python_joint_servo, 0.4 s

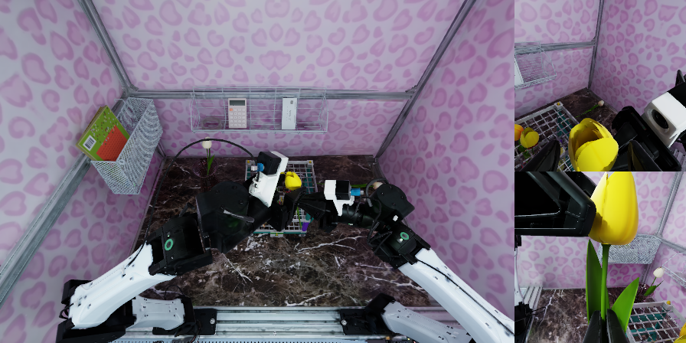R joints 34 57 59 5 -43 -5, 203 -32 430, 23 97 6, 96 -24 14, 4. L joints -68 72 99 -35 -21 -10, 194 -7 504, 68 -72 -15, -71 -69 13, 55. Camera -81 59 886, 63 1 -77, 0 -100 -1
right.servo_j([0.589, 1.001, 1.023, 0.081, -0.745, -0.086])
right.gripper.move(0.004)
left.servo_j([-1.188, 1.263, 1.724, -0.608, -0.368, -0.175])
left.gripper.move(0.055)

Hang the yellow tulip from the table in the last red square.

right.gripper.move(0.000)
left.servo_j([-1.176, 1.273, 1.738, -0.589, -0.353, -0.183])
left.gripper.move(0.056)
